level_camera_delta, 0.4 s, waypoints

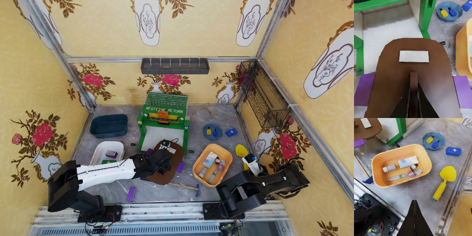R 334 738 273, -37 75 55, 83 -1 56, 0. L -64 777 364, 25 76 60, 91 3 -42, 12. Camera 895, 1 77 64, 100 -1 0

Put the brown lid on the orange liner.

R500500500 L686489500504517495488
